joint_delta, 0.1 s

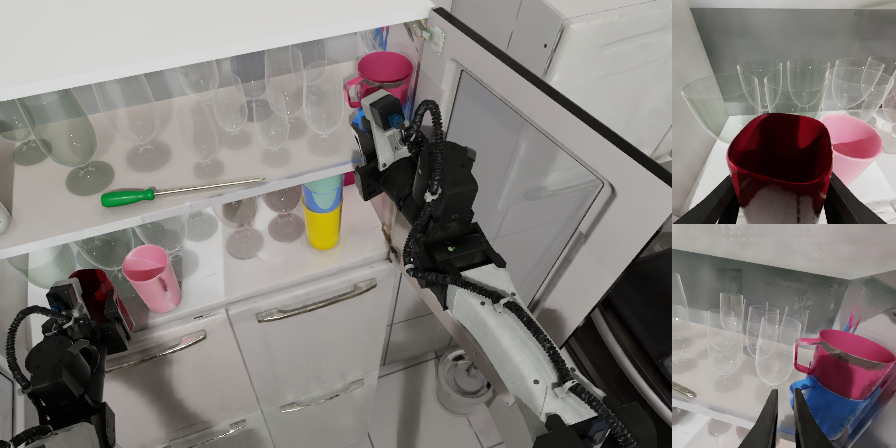R joints -2 80 67 14 -11 -10, 464 -220 390, 99 16 4, 15 -97 18, 14. L joints 1 102 40 53 5 1, 480 229 140, 98 -8 -17, -8 -100 0, 62. Camera -30 -9 866, 58 -20 -79, -33 -94 0

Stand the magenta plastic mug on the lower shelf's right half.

R505519511511530509499 L498510516556455490493
